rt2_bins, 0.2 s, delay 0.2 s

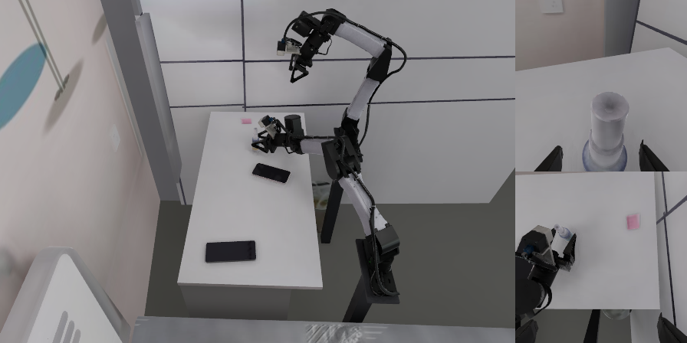R 272 -357 314, 49 0 -87, 0 -100 0, 92. L 410 -246 60, 90 -32 -29, -33 -95 1, 57. Camera 370 914 1032, 2 -71 -71, -100 -3 0

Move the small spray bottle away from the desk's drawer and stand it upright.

0 128 128 128 128 128 128 0 127 129 128 128 128 128 101
